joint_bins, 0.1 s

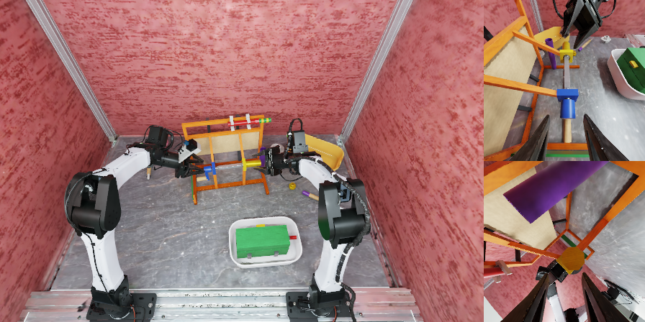R joints 7 108 78 -16 -48 89, 453 -123 162, 36 79 -50, -71 -11 -70, 46. L joints -10 116 91 -35 55 56, 438 89 156, 14 -85 -50, -99 -16 0, 47. Camera -131 -60 883, 63 -1 -77, -1 -100 0

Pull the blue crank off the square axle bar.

129 129 128 129 129 128 126 127 129 127 130 127 127 126
